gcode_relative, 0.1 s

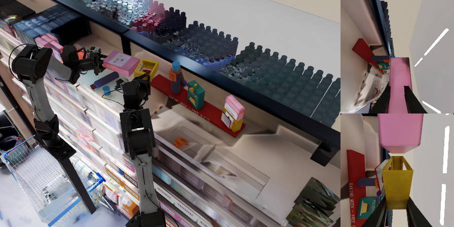R 438 128 223, 93 37 1, -1 -1 100, 36. L 419 347 222, 83 -55 0, -1 0 100, 21. Camera -190 -532 1023, 50 42 -75, 64 -77 0

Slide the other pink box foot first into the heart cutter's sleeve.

T1 G91 G1 X0.0 Y0.0 Z0.0 A0.0 B0.0 C0.0 S0.0
T2 G91 G1 X1.3 Y-3.0 Z0.0 A0.0 B0.0 C0.0 S0.0
